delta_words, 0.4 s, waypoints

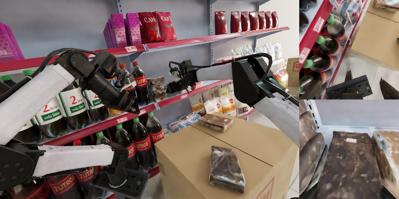R 119 204 784, -41 40 82, 89 -2 46, 76. L -116 170 445, 36 82 45, 78 0 -63, 92. Camera 827, -6 30 95, 98 18 0

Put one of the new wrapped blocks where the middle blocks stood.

R left 5 down 39 tipnear 4 tipright 1 close 41 L tipaway 0
